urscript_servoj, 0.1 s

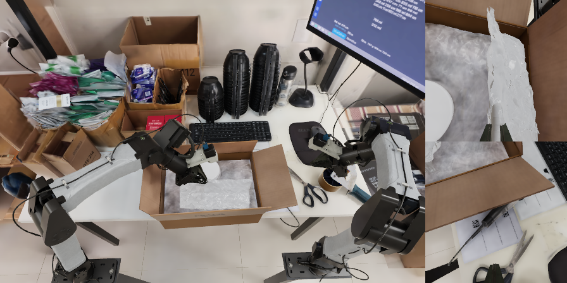R joints -23 90 81 -88 -41 -97, 272 -378 210, 18 64 -75, 95 -31 -4, 0. L joints -48 107 97 -52 35 22, 230 -17 205, -17 -67 -72, -95 -8 30, 8. Camera -96 -46 911, 55 0 -83, -3 -100 -1
servoj([-0.4049, 1.5729, 1.4168, -1.5315, -0.7150, -1.6891]) # right
rq_move(255) # right
servoj([-0.8363, 1.8754, 1.6939, -0.9077, 0.6137, 0.3857]) # left
rq_move(232) # left

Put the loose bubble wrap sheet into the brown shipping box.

servoj([-0.3761, 1.6207, 1.3916, -1.5330, -0.7552, -1.8166]) # right
servoj([-0.7798, 1.9472, 1.7516, -0.8637, 0.6225, 0.4849]) # left
rq_move(255) # left
